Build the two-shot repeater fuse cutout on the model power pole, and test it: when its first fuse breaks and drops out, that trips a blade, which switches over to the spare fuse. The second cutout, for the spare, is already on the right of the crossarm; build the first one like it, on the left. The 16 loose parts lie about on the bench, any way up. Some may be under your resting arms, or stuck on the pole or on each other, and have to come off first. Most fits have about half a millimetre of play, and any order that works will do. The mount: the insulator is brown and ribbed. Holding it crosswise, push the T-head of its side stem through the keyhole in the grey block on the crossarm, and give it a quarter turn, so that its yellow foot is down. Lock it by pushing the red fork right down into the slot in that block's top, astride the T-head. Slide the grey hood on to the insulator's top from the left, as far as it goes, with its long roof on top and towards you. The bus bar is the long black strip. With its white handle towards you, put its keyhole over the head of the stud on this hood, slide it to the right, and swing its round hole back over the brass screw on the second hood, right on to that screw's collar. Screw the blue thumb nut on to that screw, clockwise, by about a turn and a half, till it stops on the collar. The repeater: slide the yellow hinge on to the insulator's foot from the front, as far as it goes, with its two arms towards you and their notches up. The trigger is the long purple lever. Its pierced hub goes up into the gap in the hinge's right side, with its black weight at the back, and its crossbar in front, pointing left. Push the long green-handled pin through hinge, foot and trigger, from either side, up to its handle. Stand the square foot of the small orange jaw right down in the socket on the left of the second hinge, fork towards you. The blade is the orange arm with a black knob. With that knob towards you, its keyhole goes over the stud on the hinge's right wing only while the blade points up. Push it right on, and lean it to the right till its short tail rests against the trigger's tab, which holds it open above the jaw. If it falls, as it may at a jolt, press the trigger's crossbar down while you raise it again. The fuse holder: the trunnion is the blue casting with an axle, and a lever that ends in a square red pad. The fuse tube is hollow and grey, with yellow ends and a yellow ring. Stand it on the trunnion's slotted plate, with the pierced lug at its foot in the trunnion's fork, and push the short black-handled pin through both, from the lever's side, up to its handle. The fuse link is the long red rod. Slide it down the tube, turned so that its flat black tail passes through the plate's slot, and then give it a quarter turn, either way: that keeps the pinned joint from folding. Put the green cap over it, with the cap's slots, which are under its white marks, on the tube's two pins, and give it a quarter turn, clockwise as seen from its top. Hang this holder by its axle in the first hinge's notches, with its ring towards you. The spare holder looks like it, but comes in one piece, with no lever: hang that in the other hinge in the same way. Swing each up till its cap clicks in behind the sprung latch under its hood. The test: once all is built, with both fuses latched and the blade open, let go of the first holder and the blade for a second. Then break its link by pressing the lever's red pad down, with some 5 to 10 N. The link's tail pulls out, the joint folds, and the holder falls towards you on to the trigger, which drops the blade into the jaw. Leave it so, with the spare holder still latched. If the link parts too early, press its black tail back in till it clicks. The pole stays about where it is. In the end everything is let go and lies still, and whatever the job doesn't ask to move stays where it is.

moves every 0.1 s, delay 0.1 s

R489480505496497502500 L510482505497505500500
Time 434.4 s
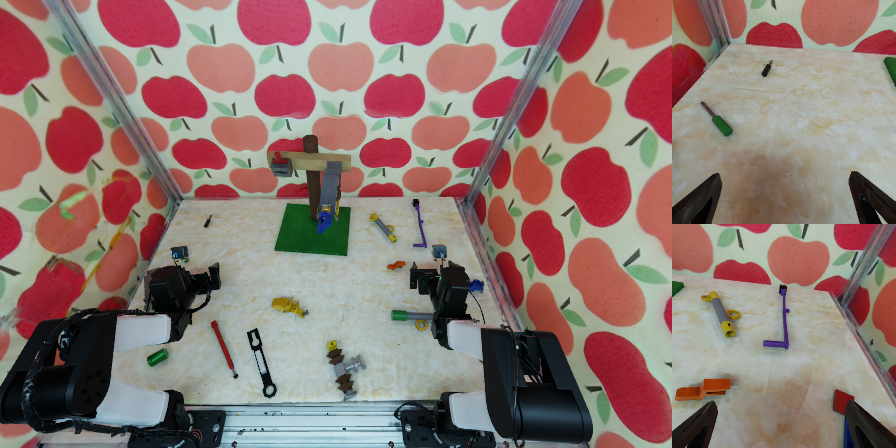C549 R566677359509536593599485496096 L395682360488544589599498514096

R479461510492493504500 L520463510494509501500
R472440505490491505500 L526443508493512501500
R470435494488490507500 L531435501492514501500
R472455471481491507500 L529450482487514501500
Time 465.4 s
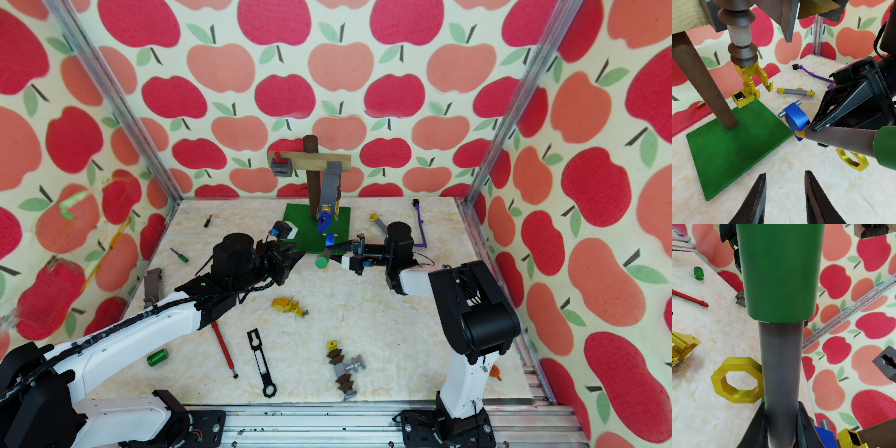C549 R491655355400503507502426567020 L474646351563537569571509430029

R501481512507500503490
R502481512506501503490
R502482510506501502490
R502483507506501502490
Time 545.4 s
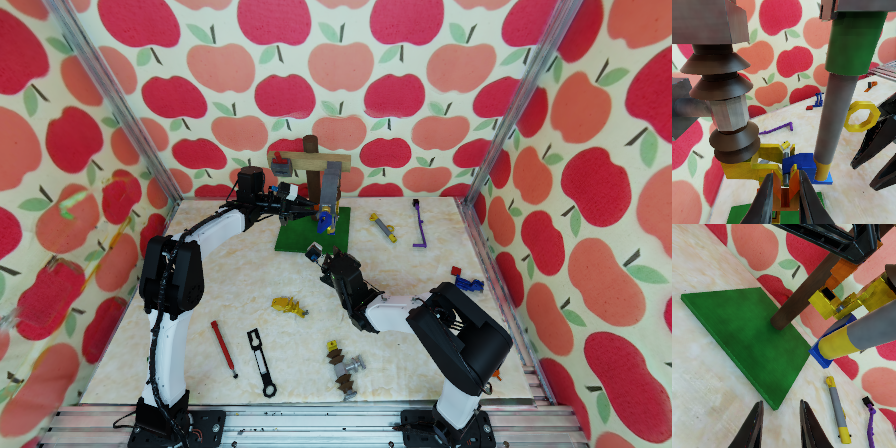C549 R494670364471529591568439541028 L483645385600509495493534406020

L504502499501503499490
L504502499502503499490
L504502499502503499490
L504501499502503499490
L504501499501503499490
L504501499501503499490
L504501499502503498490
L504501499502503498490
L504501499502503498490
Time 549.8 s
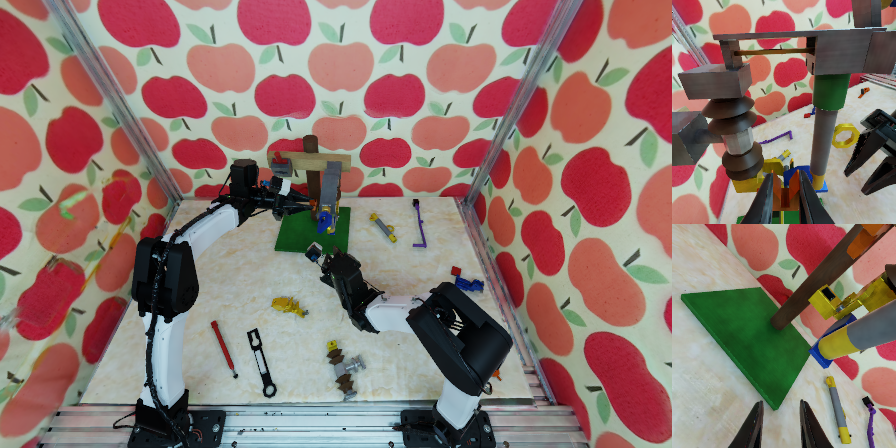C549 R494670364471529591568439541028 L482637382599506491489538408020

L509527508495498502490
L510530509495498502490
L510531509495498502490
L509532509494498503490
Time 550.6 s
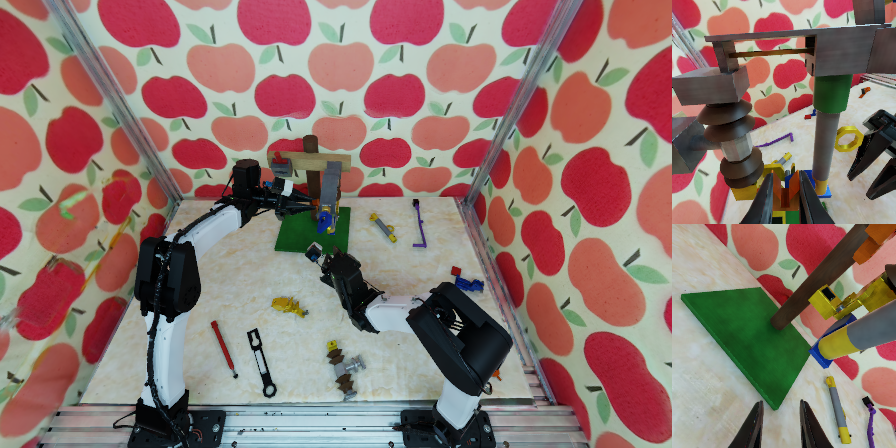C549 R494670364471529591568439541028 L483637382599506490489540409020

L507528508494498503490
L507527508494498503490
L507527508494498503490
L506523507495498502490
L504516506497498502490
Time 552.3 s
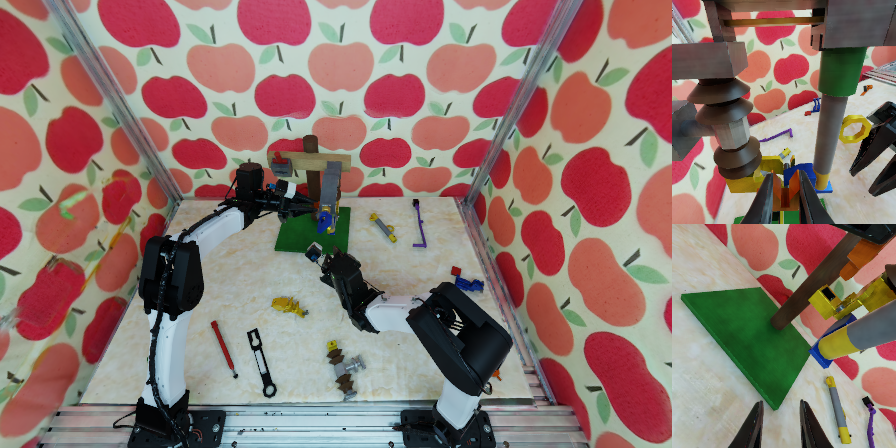C549 R494670364471529591568439541028 L484641384599507492490537408020

L503512502497499501490
L503512502497499501490
L503512502497500502490
L503513503497499502490
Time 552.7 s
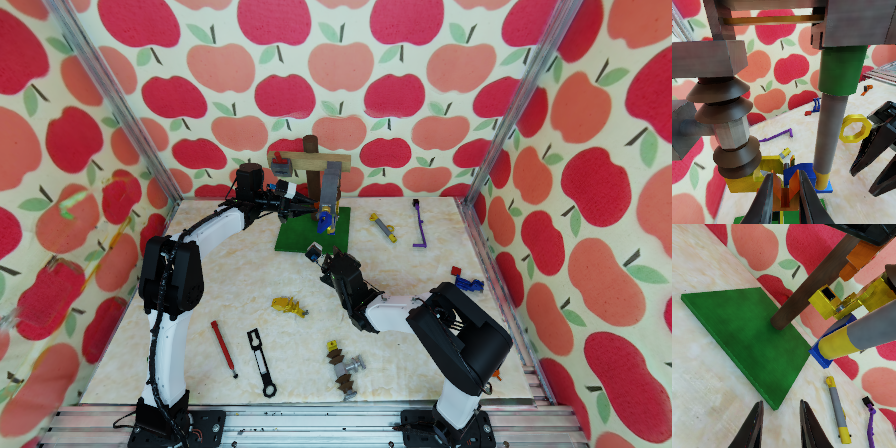C549 R494670364471529591568439541028 L484641384599507492490537408020

L503514503497499502490
L503513504
L503512504
L503512503
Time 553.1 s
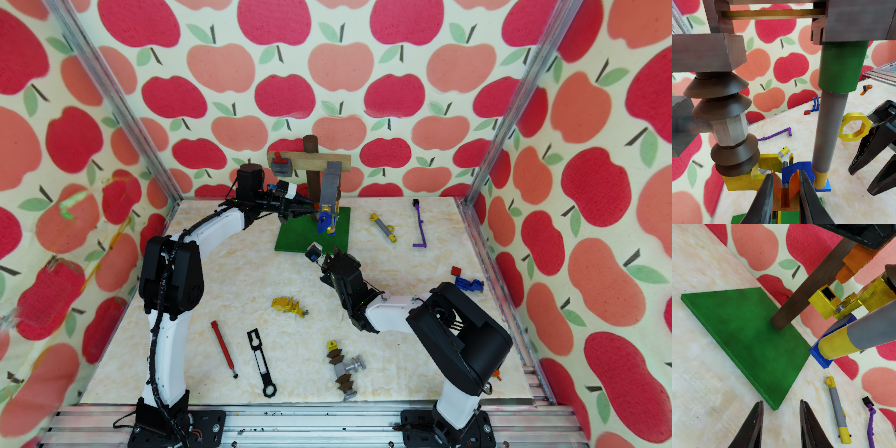C549 R494670364471529591568439541028 L484642384599507492490536407020

L503511503
L503510503
L503510503
L503510503
L503510503
L503509503
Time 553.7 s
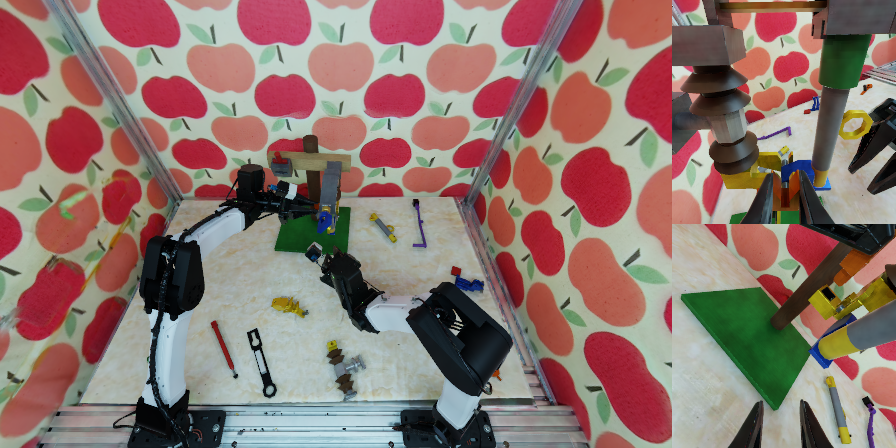C549 R494670364471529591568439541028 L484644384599508492490535407020

L502505502
hold
L500497501
L500497501
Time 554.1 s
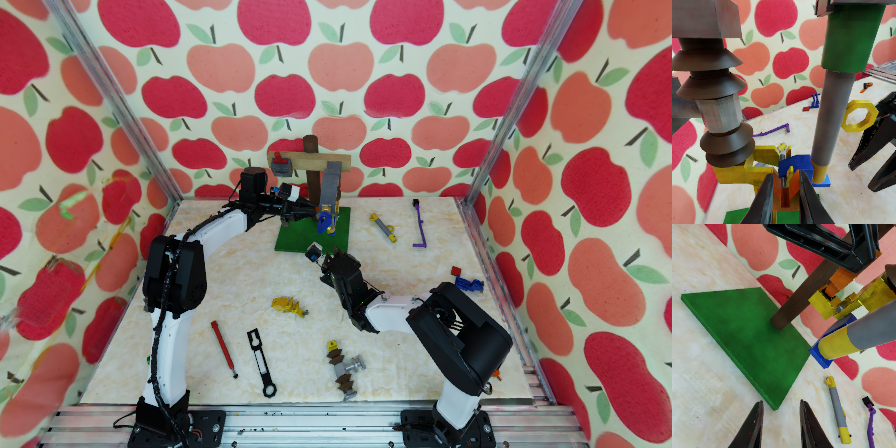C549 R494670364471529591568439541028 L485646385599508492490534406020

L500497500
L500497500
L500498500
L499498500
L499497500
L499497500
L500497500
L498498501
L497499502
L497499503
L497499502
L498499501
L498499501
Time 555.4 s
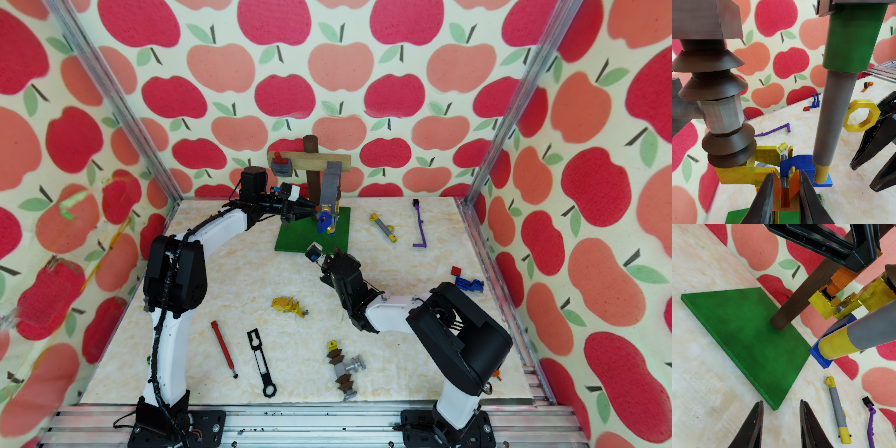C549 R494670364471529591568439541028 L485646385599508492490534407020

L497499501
L497499501
L497499501
L498499501
L498499501
L498499501
L497499501
L497499501
L497499501
L498500501
L498500501
L498501502
L497501502
L497502502
L497501502
L498500502
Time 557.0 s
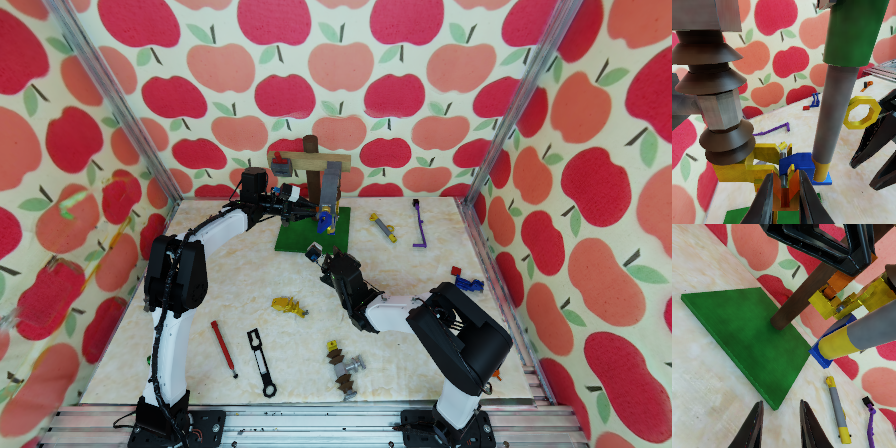C549 R494670364471529591568439541028 L485647385599509492490534406020

L498501502
L498502503
L498504503
L498504503
L498503502
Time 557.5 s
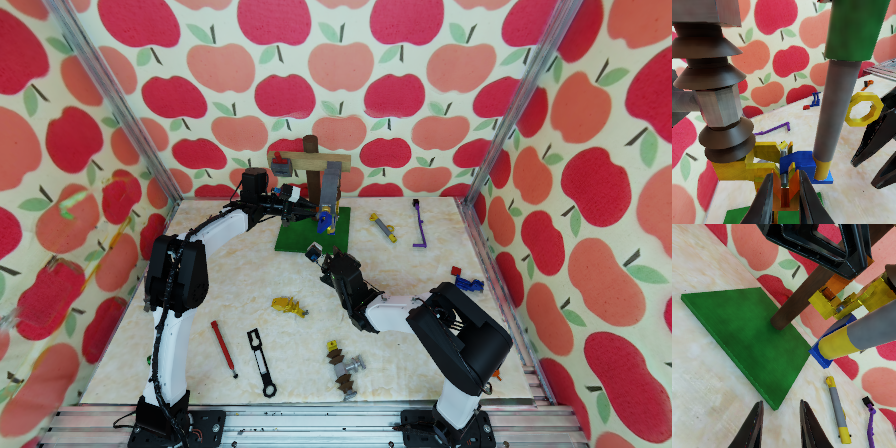C549 R494670364471529591568439541028 L485647385599509492490534407020

L498502502
L498502502
L498502502
L497502502
L497502502
L498501501
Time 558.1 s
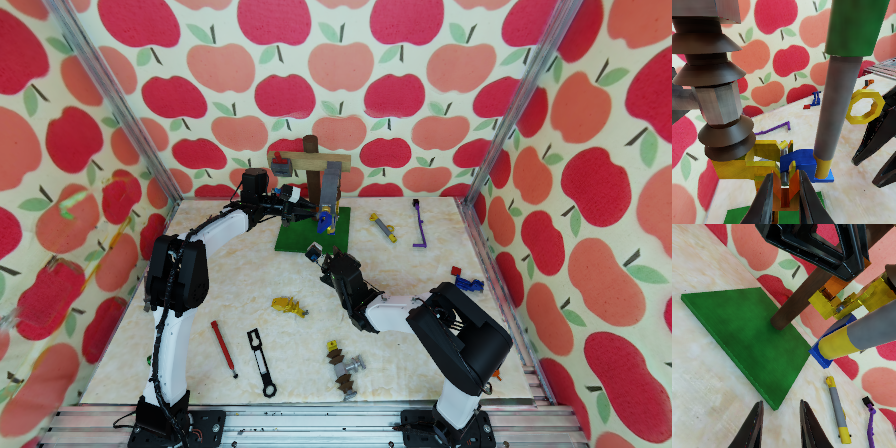C549 R494670364471529591568439541028 L485648386599509492490534407020

L498500501
L498500501
L497500501
L497500501
L497500501
L498502502
L498504502
L498506503500501498490
L498506503
L498504502
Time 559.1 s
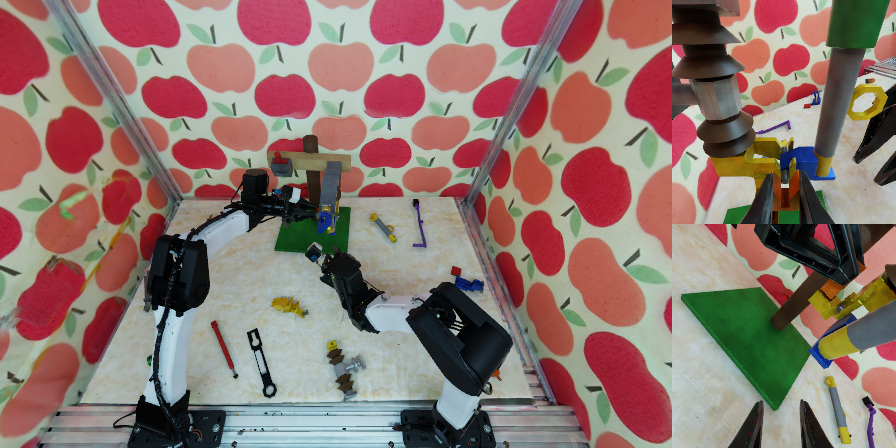C549 R494670364471529591568439541028 L485649386599508492490534407020

L498504503
L498503502
L498503502
L498503502
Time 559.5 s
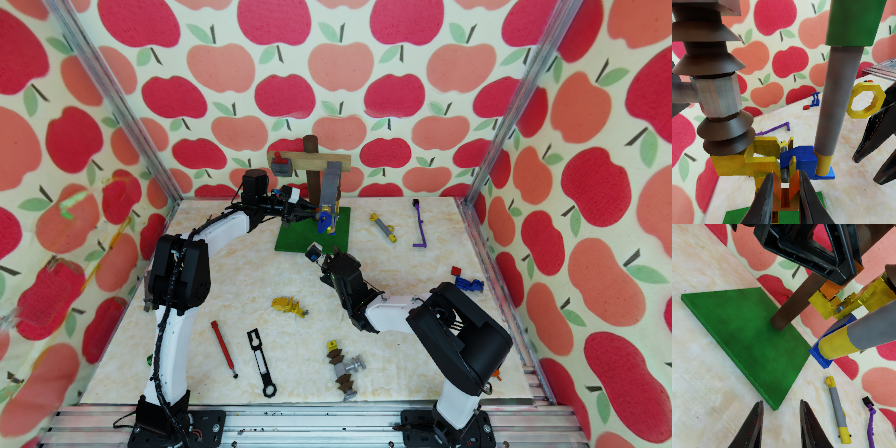C549 R494670364471529591568439541028 L485649386599507491489534407020

L498503502
L498503502
L498503502
L499503502
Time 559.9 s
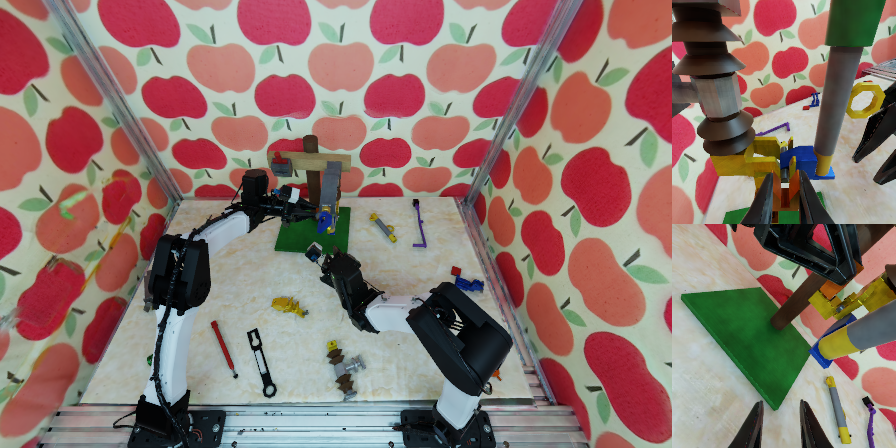C549 R494670364471529591568439541028 L485649386599507491489534407020

L499503502
L500503501
L500503501
L500503501
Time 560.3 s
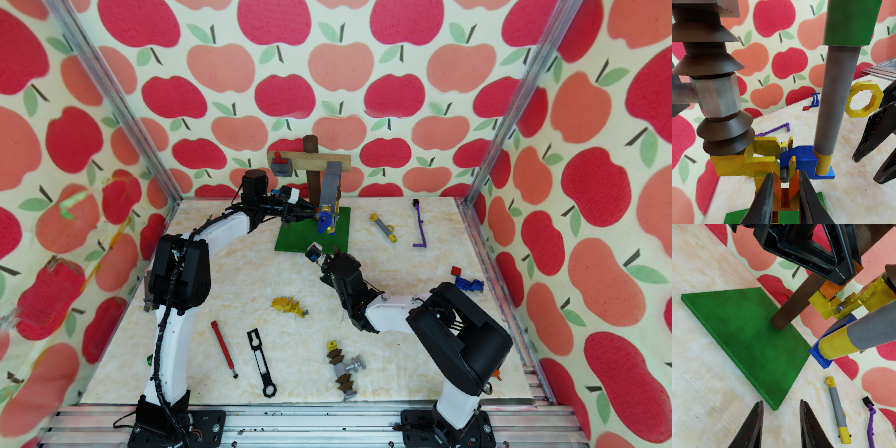C549 R494670364471529591568439541028 L484649386599506490489535407020

L500503502
L500503502
L500502501
L500502501
L500502501
L499502501
L502503500
L504503499500499501490
L503503500
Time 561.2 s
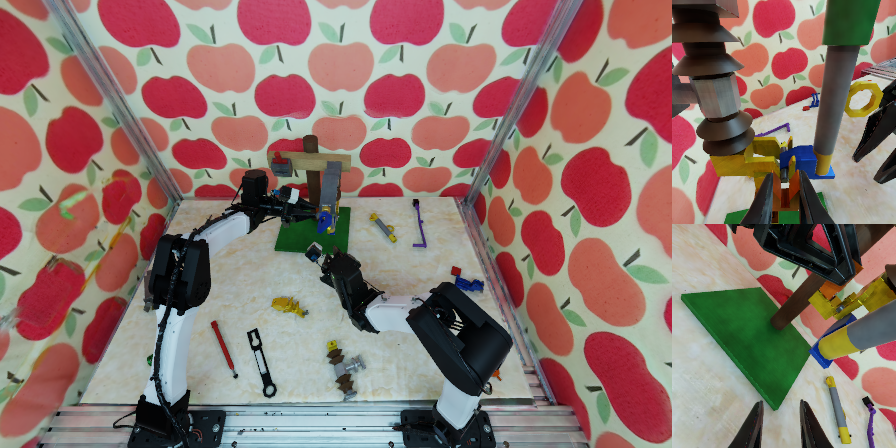C549 R494670364471529591568439541028 L484649386599506490489535407020

L502503500
L502503500
L502503500
L502503501
L502503501
L502503501
L502503501
L502503501
L502503501
L502503501
L502502501
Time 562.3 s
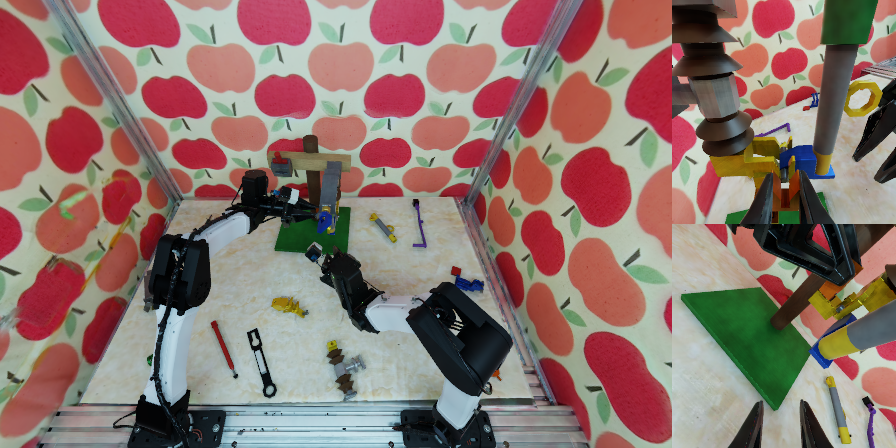C549 R493670364471529591568439541028 L484649386599506490489536407020

L502502501
L501501500499499501490
L500500500500500500490
L500500500500500500528
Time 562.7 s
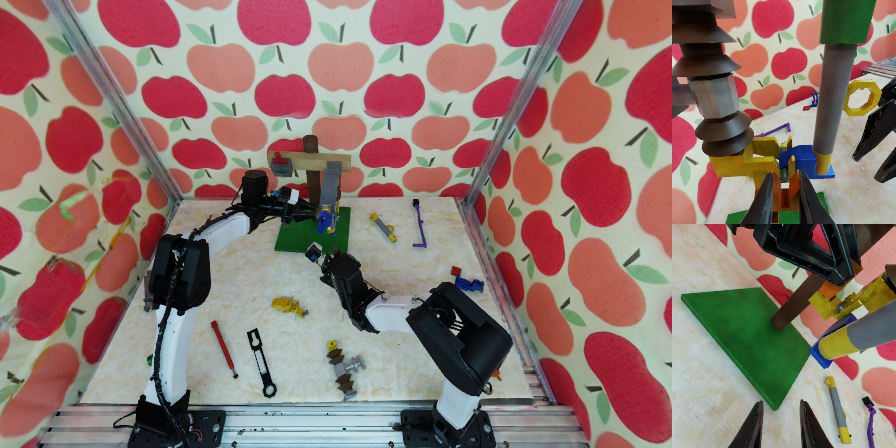C549 R493670364471529591568439541028 L484649386599506490489537408020

L500500500499500500528
L500500499499500500523
L499499497
L498498495499503499500
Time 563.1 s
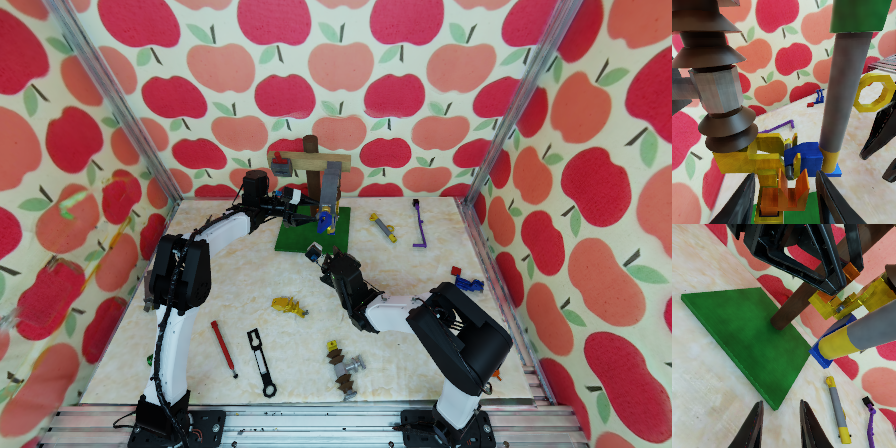C549 R493670364471529591568439541028 L485650387600508494492537407046

L498496495499504499500
L498496494499504498500
L498495494499504498500
L498494495500504498500
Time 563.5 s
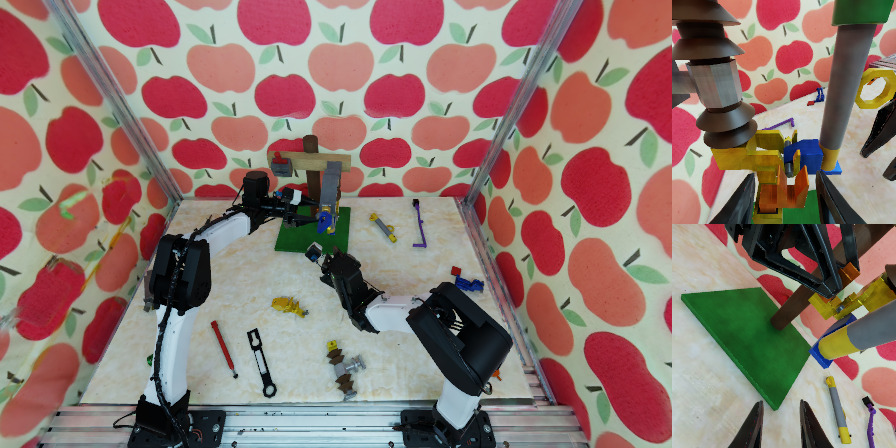C549 R493670364471529591568439541028 L485651387600508494492537407046

L498494495500504498500
L498493495500504498500
L498493495499504498500
L498493494499504498500
L498493494500504498500
L498493495500504498500
L498493495499504498500
L498493494499505498500
L498493494499505498500
L498493494500505498500
L498493494500505498500
L498493495500505498500
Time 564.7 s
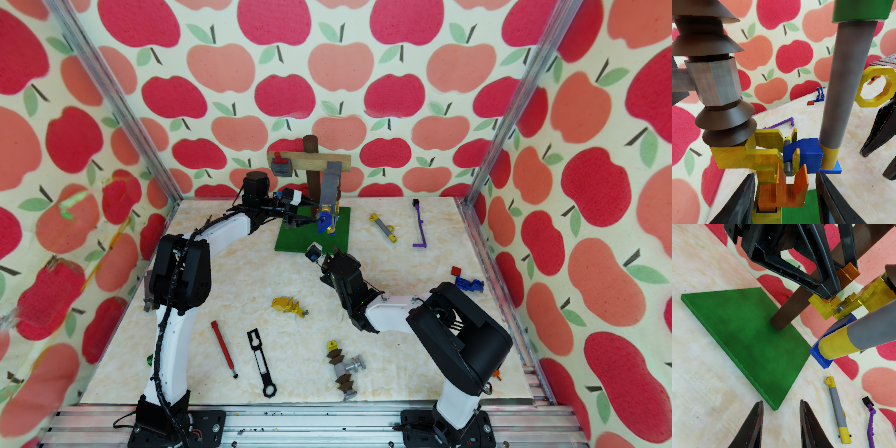C549 R493670364471529591568439541028 L485651387600508495492536407046

L498492495500504498500
L498492495500504498500
L498491495500504498500
L498491495500505498500
L498491495500505498500
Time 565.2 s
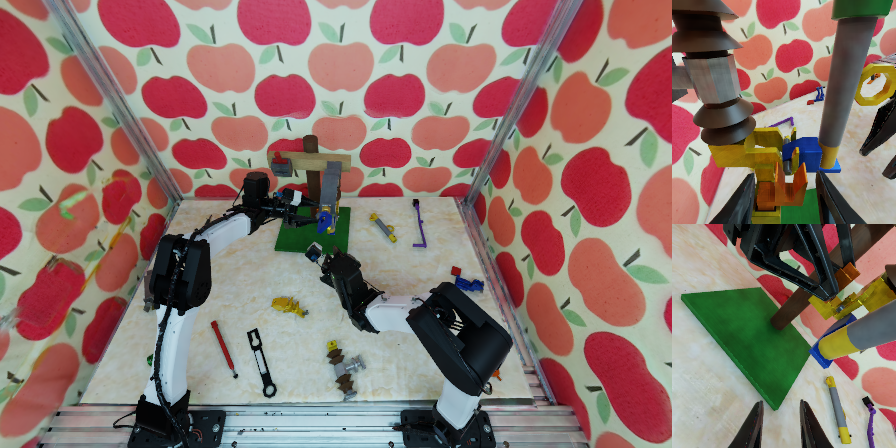C549 R493670364471529591568439541028 L485652387599509495492536407046

L498491495500505498500
L498490495501504497500
L498489495501504497500
L498489495501504497500
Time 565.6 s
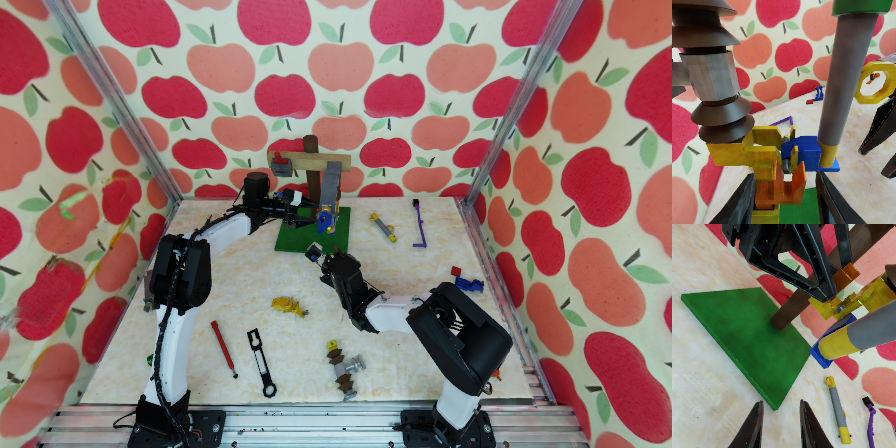C549 R493670364471529591568439541028 L485652388599508495492536407046

L498491494500505498500
L498491494500505498500
L498491494500505498500
L498490494500504498500
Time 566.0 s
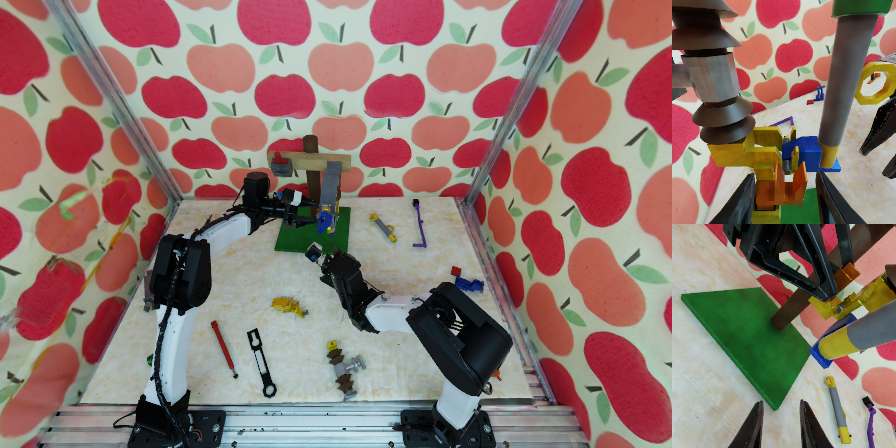C549 R493670364471529591568439541028 L485652387599509495492536407046

L498490495500504497500
L498490495500504497500
L498490495500505497500
L498491494500505498500
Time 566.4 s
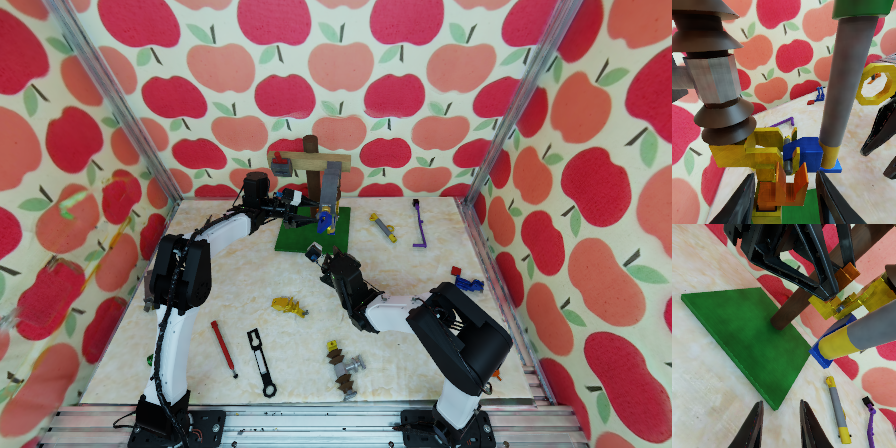C549 R493670364471529591568439541028 L485652388600508495492536407046

L498491494500505498500
L498491494500505498500
L498490494500505498500
L498490494500505498500
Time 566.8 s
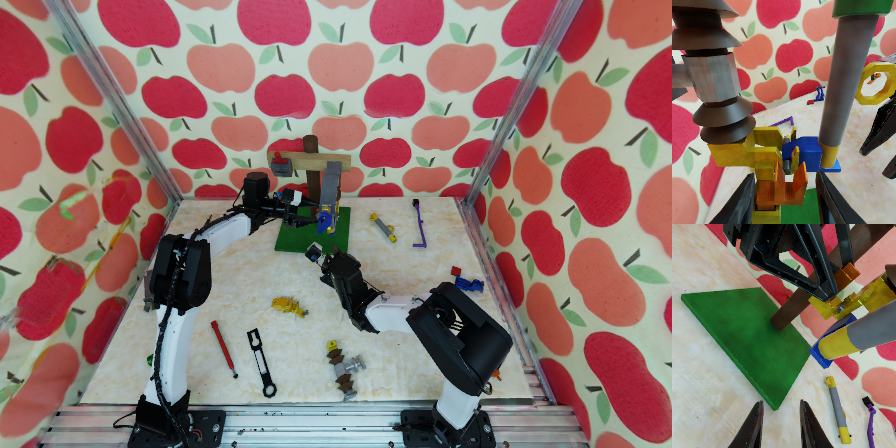C549 R493670364471529591568439541028 L485652388599508495492536407046

L498490495500505498500
L498489495501504497500
L498488495501504497500
L498488495501505497500
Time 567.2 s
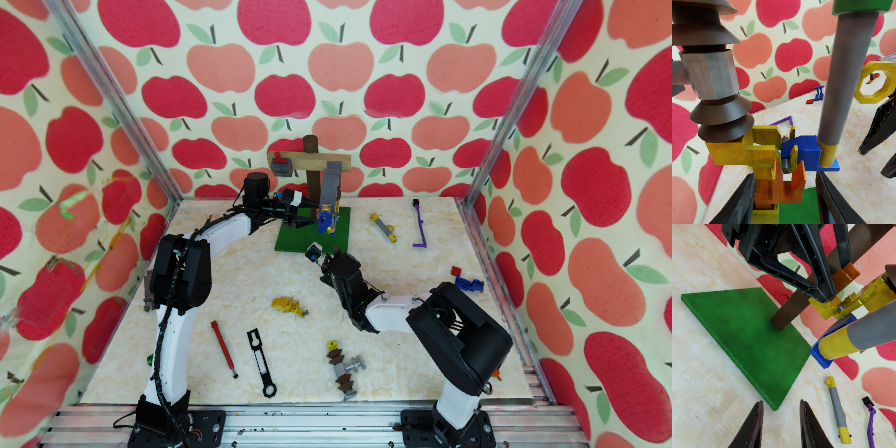C549 R493670364471529591568439541028 L485652387599509495492535407046

L498490494500505498500
L498490494500505498500
L498490494500505498500
L498489495501505497500
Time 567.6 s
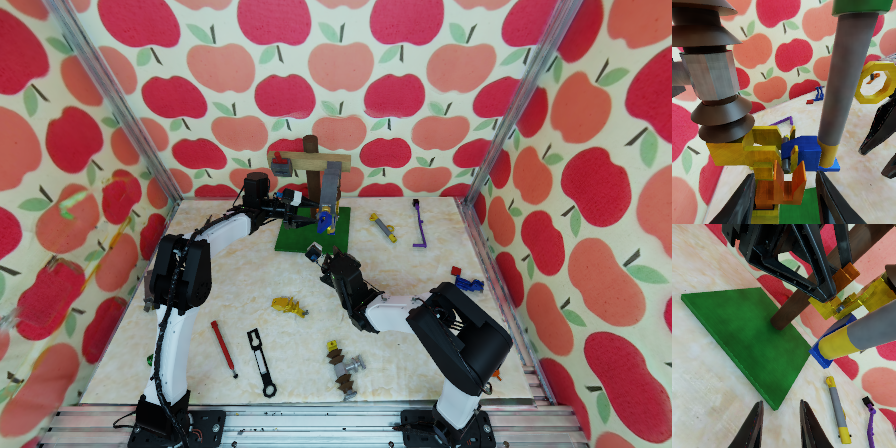C549 R493670364471529591568439541028 L485652387599509495492535407046

L498488495501504497500
L498488495501504497500
L498489495501505497500
L498490494500505498500
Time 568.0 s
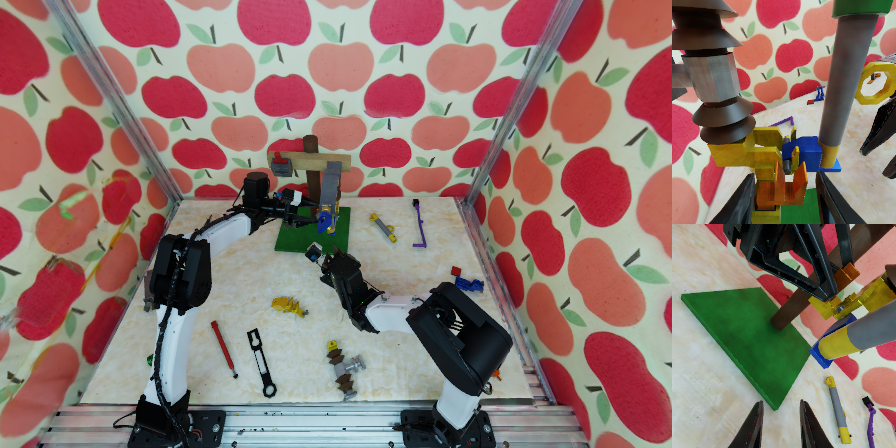C549 R493670364471529591568439541028 L485652388600508495492536407046

L498490494500505498500
L498490494500505498500
L498489495501504497500
L498489495501504497500
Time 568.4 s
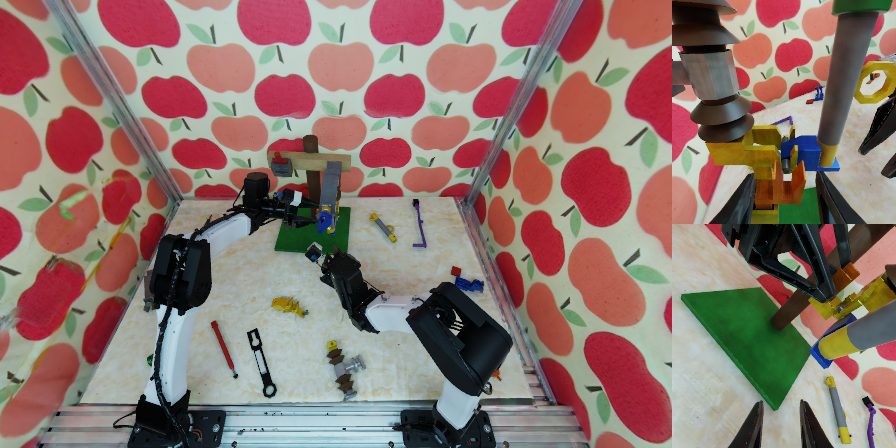C549 R493670364471529591568439541028 L485652387599509495492535407046

L498489495501505497500
L498490494500505498500
L498491494500505498500
L498491494500505498500
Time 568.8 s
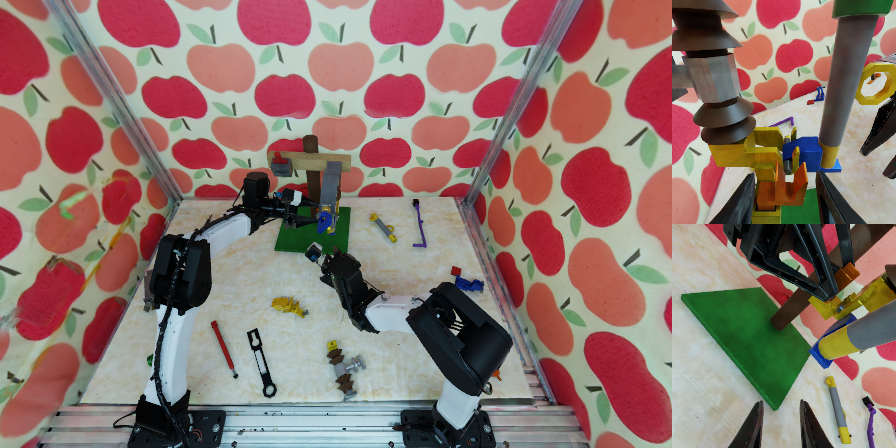C549 R493670364471529591568439541028 L485652387599509495492536407046

L498489495500504497500
L498489495500504497500
L498489495501505497500
L498491494500505498500
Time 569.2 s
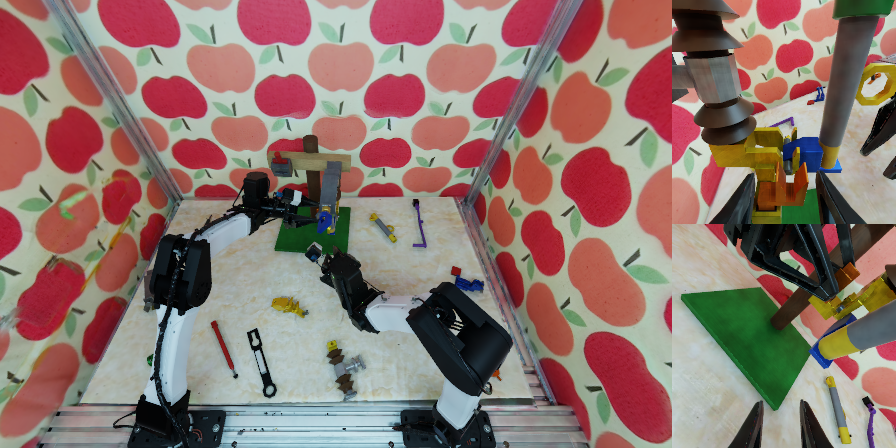C549 R493670364471529591568439541028 L485652388600508495492536407046

L498491494500505498500
L498491494500505498500
L498490494500505498500
L498490494500505498500
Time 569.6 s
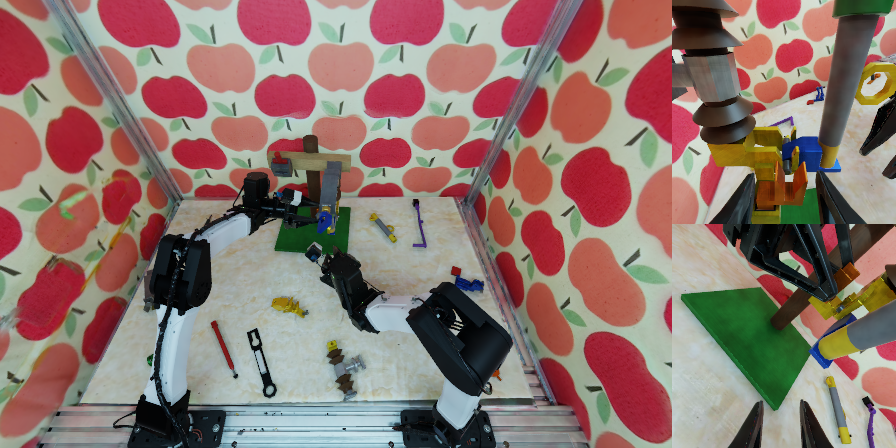C549 R493670364471529591568439541028 L485652387599509495492535407046

L498490494501505498500
L498489495501505497500
L498488495501504497500
L498488495501504497500
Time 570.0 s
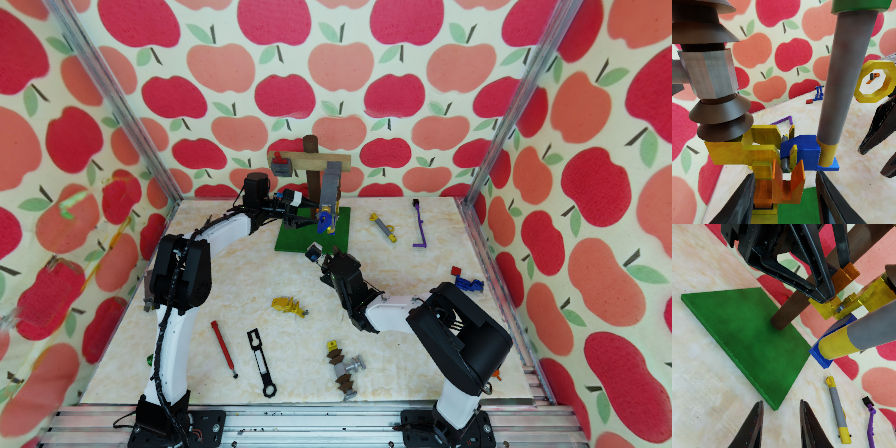C549 R493670364471529591568439541028 L485652387599509495492535407046

L498489495501505497500
L498490494500505498500
L498490494500505498500
L489489496500504498500
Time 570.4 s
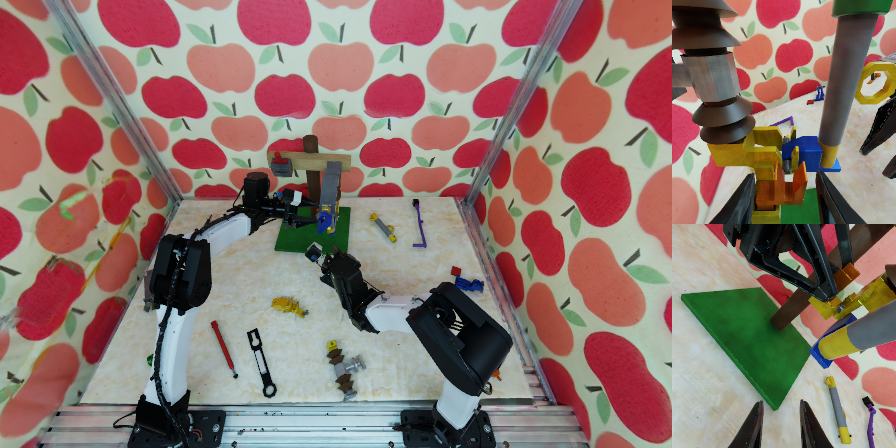C549 R493670364471529591568439541028 L485652387599509495492535407046

L481488497501504497500
L477487498501504497500
L478486497501505497500
L479484495501505497500
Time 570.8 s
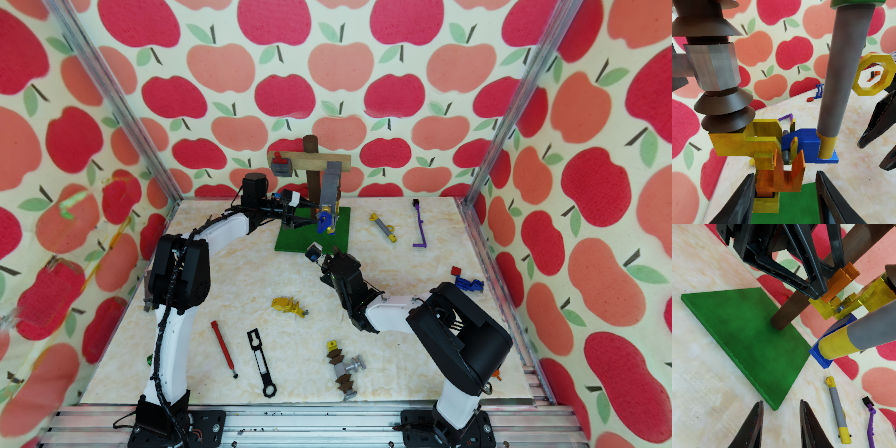C549 R493670364471529591568439541028 L481654388599510496493535406046

L482482493501506496500
L485482492501507496500
L485480492501507496500
L484479492502507495500
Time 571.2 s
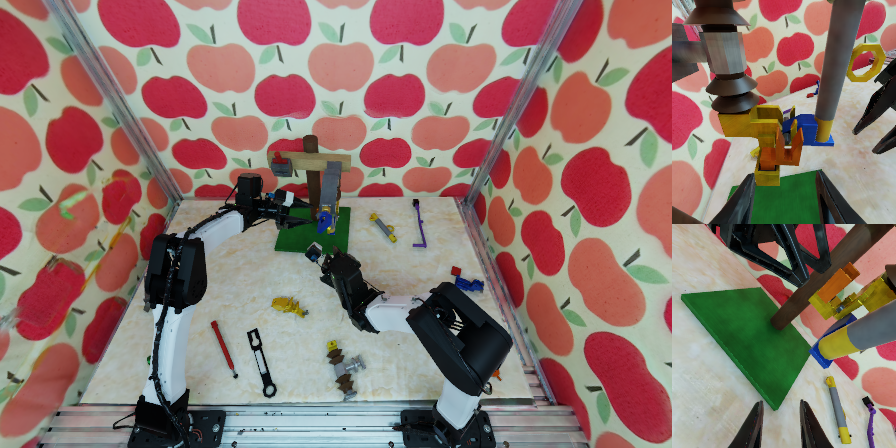C549 R493670364471529591568439541028 L478654389599511496493535406046

L484482492501507495500
L484485492500506495500
L488484493500506495500
L491485493500506495500
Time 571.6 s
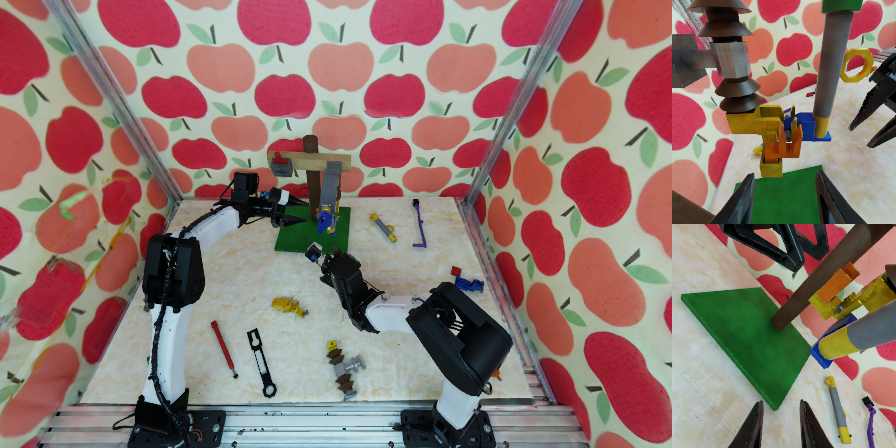C549 R493670364471529591568439541028 L475653389599511496492536407046

L493484493500506495500
L494484493500506494500
L494485493499506494500
L494486493499506494500
